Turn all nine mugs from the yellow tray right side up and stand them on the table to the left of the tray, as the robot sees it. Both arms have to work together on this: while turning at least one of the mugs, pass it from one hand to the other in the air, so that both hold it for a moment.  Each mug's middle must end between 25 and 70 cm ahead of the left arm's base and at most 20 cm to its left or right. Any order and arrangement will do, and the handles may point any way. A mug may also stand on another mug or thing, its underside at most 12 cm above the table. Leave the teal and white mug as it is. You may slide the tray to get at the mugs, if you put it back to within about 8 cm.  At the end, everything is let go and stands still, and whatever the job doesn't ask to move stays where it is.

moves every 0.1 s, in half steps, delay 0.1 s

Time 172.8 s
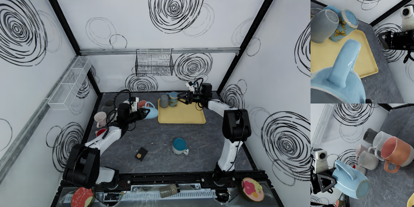C550 R539663402402514514519584551095 L487667373570535562563429469010

R555572527539498473500 L440538464482504556491
R556570526539498473500 L436540464482502556491
R556570526541498472500 L434546460478502555491
R555568527539498473500 L434546460477502553491
R554566525538498475500 L434542460477500553491
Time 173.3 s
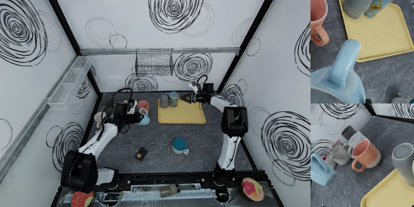C550 R548671409405523520529558576095 L477675367554563555583449476010

R551564524536498476500 L435540462478500551491
R552562526534498477500 L435542462476500551491
R553558528536498476500 L435544462475500549491
R551556530536498476500 L435544462474500550491
R553556529537498478500 L437550461472500551491
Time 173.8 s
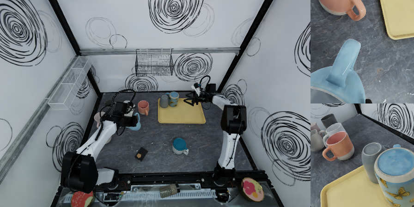C550 R556678416408528527535527590095 L467681362533582548594473480010

R554558531535500479500 L438552459470500551491
R550560533531502480500 L440558458471500549491
R544556533526502484500 L446558458472500544491
R532544524515502488500 L457548463476500534491
R511538517505502492500 L464550466478500527491
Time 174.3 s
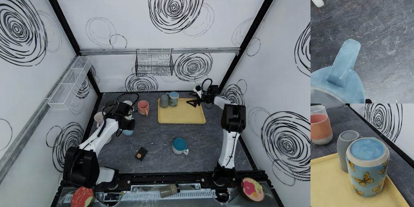C550 R563685423411530534536500593095 L458689358512592538598495482010

R497536510 L471552466480500520491
R490536508493502498500 L476558464479500518491
R489540506487502500500 L478558463480500516491
R487544500483502500500 L481546471483500513491
R489542498481502501500 L483540476487500511491
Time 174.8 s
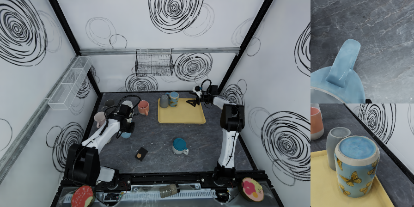C550 R562687426412530537536492593095 L456694355506594534598500482010

R490538497481502501500 L485538478486500509491
R492536496479502501500 L485542476486498509491
R490536495479502501500 L486544473484498510491
R494534496480502503500 L486540473484498510491
R496530495482502502500 L487534475486498509491
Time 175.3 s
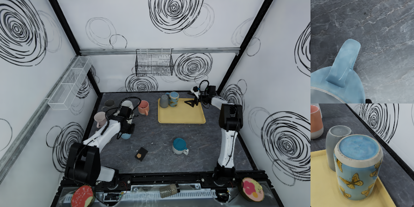C550 R560688426412531537536493593095 L456697355505594534598501482010

R500530494482502502500 L485528476486498509491
R502532493481502501500 L485526476486498509491
R502532493481502501500 L485526476486498507491
R501532491479502501500 L484526474486498507491
R501530491481502501500 L487524475488498507491
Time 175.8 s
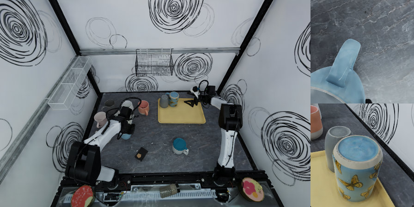C550 R560690426412531536537494593095 L456698355504594533598502482010

R501520491485500501500 L488516479489498506491
R502508495492500501500 L490510484491500505491
L492510484491500503491
L495510485492500503491
L495508485492500503491
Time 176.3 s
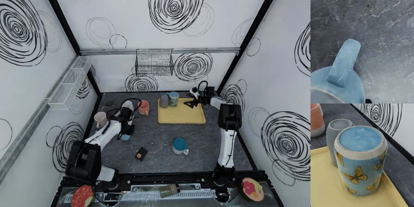C550 R560692425412533535537501593095 L455699354503595532598503482010

L496508484492500503491
L495508485492500503491
R489498510503502501500 L498506490494500502531
R478500521504504501500 L500504494496498499531
R453510530504504501500 L502500499499500498523
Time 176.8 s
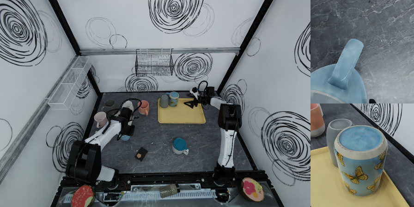C550 R559692426412533535538501593095 L454701352500596527598505482039

R429522534 L509492514506500493500
R433522531 L513490517510500492500
R431524532 L512478515508500493500
R433520533504504499500 L510466511506500493500
R452512532506504498500 L511464513506500493500
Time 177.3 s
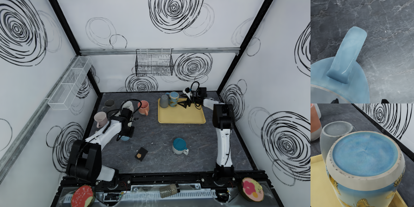C550 R547697430412533534537503593095 L453701350499597525598505482039

R458510526506502498500 L515440522512500491500
R466508523506502498500 L515426529514500491500
R472506523506504500500 L515420531516500492500
R473508519506502500500 L515422529516500492500
R478506515 L515440522514500491500
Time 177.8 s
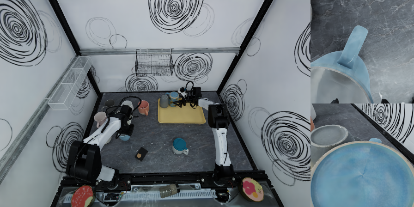C550 R538701433412534534536502593095 L453693351499597524598506482039

R481502513 L513446523514500491500
R484498514506502500500 L515450522516500490500
R486496514506502500500 L516448526517500489500
R484498514506502500500 L517448528517500489500
R483500511 L517446528517500489500
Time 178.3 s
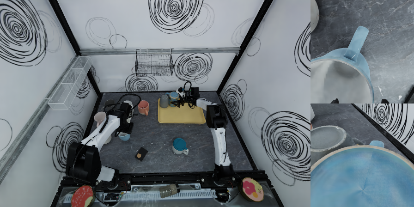C550 R536701434412534534536502593095 L453690351498597523598506482039

R484502510 L517446530517500489500
R486500509506502500500 L517452528517500489500
R491498510506502500500 L516460526517500489500
R493496511506502500500 L515464524517500489500
R493496511506502500500 L515466524517502489500
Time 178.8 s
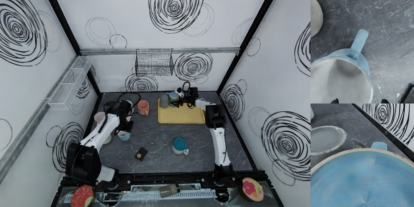C550 R534702435412534534537503593095 L453687351499597523598506482039

R493496509506500500500 L516466526517502489500
R494498507506500500500 L516466526517502489500
R494498507 L518466525517502489500
R497498503 L517468524516502490500
R499498503 L515476522514500493500
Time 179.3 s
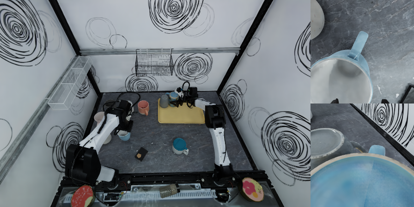C550 R533702436412534534537501593095 L454684352500596527598505482039

L510488516509500495500
L506498511
L502500506
hold
hold
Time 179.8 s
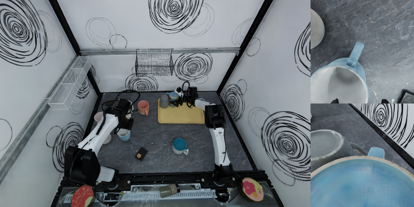C550 R533702436412533535537500593095 L455682355503595531598503482039

hold
hold
R500500500500500500460
R500500500500500500460
R499500498500500500460
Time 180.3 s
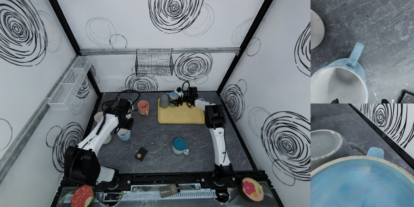C550 R533702436412533535537500593085 L455682355503595531598503482039

R499500498500500500460
R499500498500500500460
hold
hold
hold
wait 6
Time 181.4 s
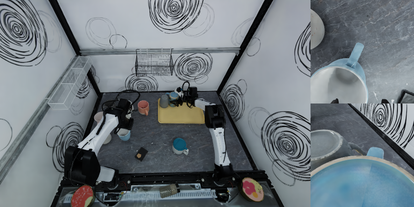C550 R533702436412533535537500593085 L455682355503595531598503482039

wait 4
R501498497497500499490 L505500502501500496500
R502498495 L510498505502500493500
R512476491493498498490 L526486514509498478500
R519454489490498497490 L543476525517498464500
R524426489488500502490 L546468528521496458505
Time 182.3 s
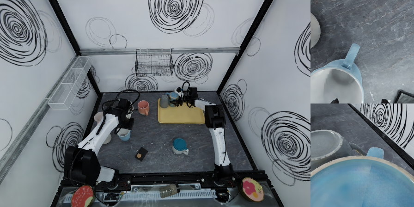C550 R533702435412534534537500593085 L458682356509594532598497482039

R523398494488500507490 L543464525525494457500
R524378502493502511490 L536468517522496460500
R517350506495506521490 L535470513520496461500
R510354509503504520490 L525478510515498471500
R502328510508506529490 L528474511517498470500
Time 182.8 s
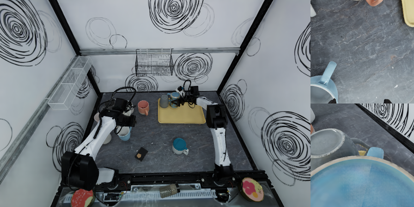C550 R536700433413538532540513591085 L463677359526587542596478485044

R496344508513502525490 L520480508513498478500
R496348506514502527490 L518478508513498478500
R490344495506502534490 L524472513517496470500
R484338480498504541490 L531464514522496460500
R486346484502500535490 L526468512520496467500
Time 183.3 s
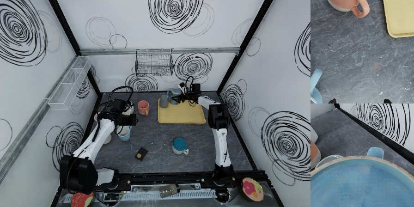C550 R536691433413532536546529584085 L467674361538579548592464487044

R490352495515496529490 L519470510517500477500
R484344491514498531490 L524464514520498473500
R478340476503500537490 L530460517525498463500
R480348475505498532490 L526464512522498468500
R480354486516496526490 L517466511518500479500
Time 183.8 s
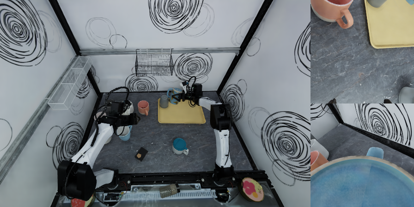C550 R536684430411525539546546576085 L471671362548568555586450487044

R474350482515496529490 L521456516522498473500
R474352471507500536490 L527452516527498463500
R481360473509500531490 L524458513524498468500
R481358473507502536490 L526446514527498464500
R480360473504504539490 L530434519532496459500
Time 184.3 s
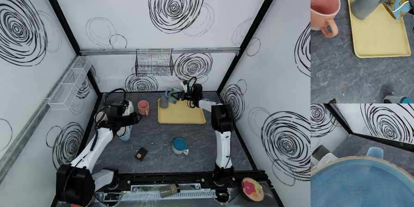C550 R532678427410519539542559569085 L474668363555557561578439486044

R479368467497508544490 L535432515536496453500
R480370469495510544490 L536426512537496450500
R483368472495512544490 L536418510541498449500
R485364476495514544490 L537410508543498448500
R487362477498514546490 L534408505543498448500
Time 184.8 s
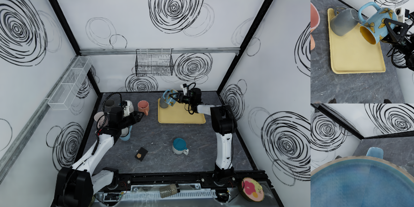C550 R528677419410512542533580549085 L479663366562535570562423483044

R487364477498516546490 L532404501545498447500
R487368477498516546490 L528404500545496447500
R489370476496516546490 L523408498545494447500
R487372475496516546490 L521426499539492450500
R486374473496518546490 L519436495535492451500
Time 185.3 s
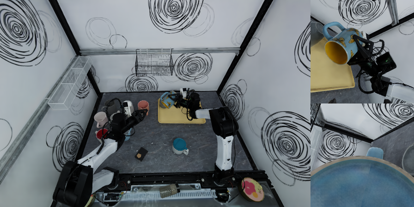C550 R523676412413506549519596521085 L486655367567502574536412470044

R485374471496518546490 L523460500525492457500
R486372473498516546490 L524476502519494463500
R495372485509514537490 L515476501516494473500
R499370492515514535490 L513474506514494480500
R502372493518512532490 L512468509514496486500
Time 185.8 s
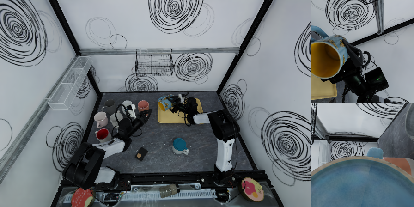C550 R519676405417506555506600499085 L493658369565491576522407470044

R499374492520512531490 L517474511512498491500
R497374491521508528490 L516472513512498493500
R497374492525508527490 L515462512514498493500
R501374496529506526490 L512458510516498492500
R503376497530506523490 L510458509516498492500
